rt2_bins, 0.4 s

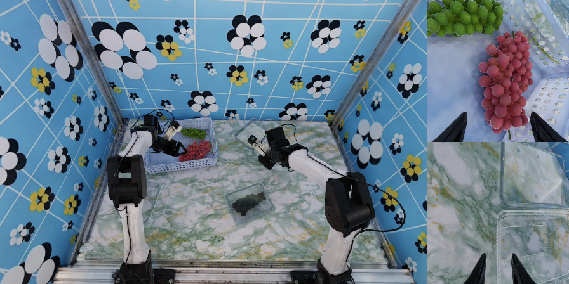R 465 -151 86, 53 12 -84, 69 -63 34, 30. L 506 229 71, 27 -60 -75, -53 -75 41, 68. Camera -95 73 900, 62 0 -79, 1 -100 1

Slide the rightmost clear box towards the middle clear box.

0 128 128 128 128 128 128 174 128 128 127 129 128 127 73
